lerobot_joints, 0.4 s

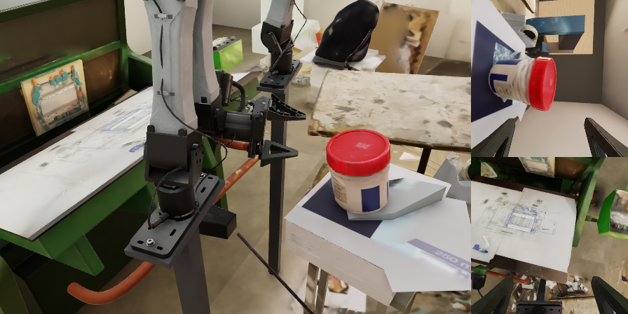R joints -12 77 98 -83 -5 -12, 279 -352 416, 48 0 -88, 2 -100 1, 92. L joints -85 105 10 54 80 -49, -145 88 166, -97 -22 -11, -11 0 99, 84. Camera -283 706 559, 33 -75 -58, -93 -37 -4
{"right_j1.pos": -11.9, "right_j2.pos": 77.3, "right_j3.pos": 98.0, "right_j4.pos": -83.0, "right_j5.pos": -5.4, "right_j6.pos": -12.0, "right_grip.pos": 100, "left_j1.pos": -84.5, "left_j2.pos": 105.3, "left_j3.pos": 10.5, "left_j4.pos": 54.3, "left_j5.pos": 80.4, "left_j6.pos": -48.7, "left_grip.pos": 91}

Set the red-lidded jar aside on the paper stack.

{"right_j1.pos": -11.9, "right_j2.pos": 77.3, "right_j3.pos": 98.0, "right_j4.pos": -83.0, "right_j5.pos": -5.4, "right_j6.pos": -12.0, "right_grip.pos": 100, "left_j1.pos": -92.8, "left_j2.pos": 123.8, "left_j3.pos": 12.8, "left_j4.pos": 77.6, "left_j5.pos": 76.1, "left_j6.pos": -57.7, "left_grip.pos": 73}
